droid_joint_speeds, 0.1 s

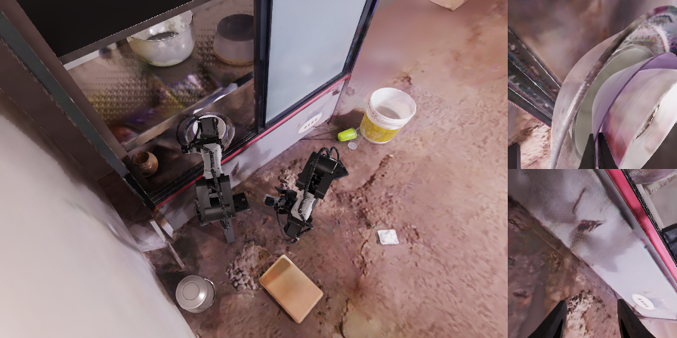R joints 129 127 44 -43 58 82, 4 -8 400, 86 28 -43, 51 -52 69, 51. L joints -9 53 31 -32 -3 -92, 252 196 539, 59 -5 -80, 80 -11 59, 3. Camera -445 258 1488, 48 -18 -86, -35 -94 0

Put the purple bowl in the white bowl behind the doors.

[0.00, 0.00, 0.00, 0.00, 0.00, 0.00, 0.47, -0.01, -0.02, -0.04, 0.02, -0.02, 0.00, 0.83]
